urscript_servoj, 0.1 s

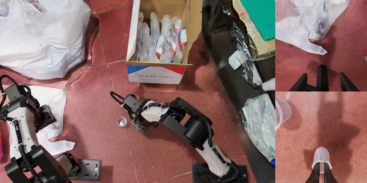R joints 54 132 69 -28 0 0, 211 11 40, -1 -1 -100, 81 -59 0, 8. L joints 35 76 45 -58 0 0, 165 394 216, 1 0 -100, 57 -82 0, 55. Camera -2 34 1211, 29 1 -96, 4 -100 0
servoj([0.9431, 2.3070, 1.2114, -0.4868, 0.0004, -0.0022]) # right
rq_move(234) # right
servoj([0.6114, 1.3339, 0.7870, -1.0152, 0.0046, -0.0053]) # left
rq_move(106) # left

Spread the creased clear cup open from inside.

servoj([0.9436, 2.3138, 1.2117, -0.4805, 0.0004, -0.0017]) # right
rq_move(182) # right
rq_move(108) # left
